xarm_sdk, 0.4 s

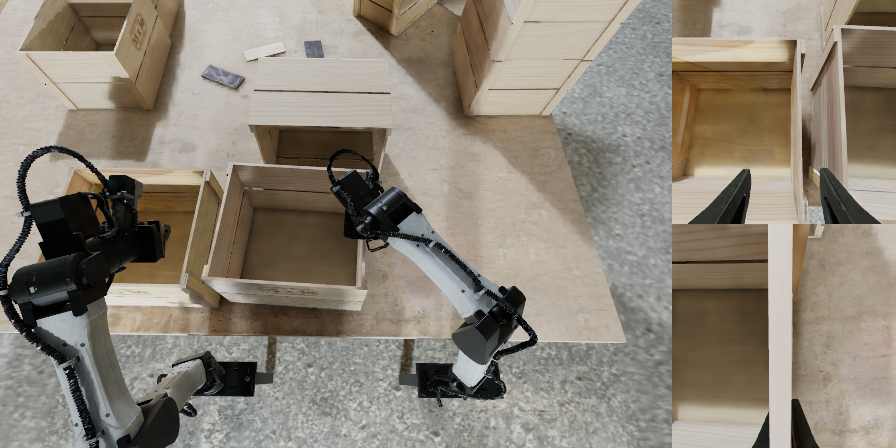R 334 -63 208, 35 3 -94, -4 -100 -5, 8. L 259 355 350, 63 -1 -78, 0 -100 1, 49. Camera 3 2 952, 41 0 -91, 1 -100 0
right.set_servo_cartesian([333.8, -62.8, 208.2, -176.8, -20.2, -3.5])
right.set_gripper_position(72)
left.set_servo_cartesian([259.2, 355.2, 349.8, 179.6, -39.2, 0.1])
left.set_gripper_position(443)

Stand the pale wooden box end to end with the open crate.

right.set_servo_cartesian([348.4, -52.6, 190.8, -179.7, -21.9, -0.8])
right.set_gripper_position(0)
left.set_servo_cartesian([259.1, 355.3, 349.8, 179.6, -39.2, 0.1])
left.set_gripper_position(442)
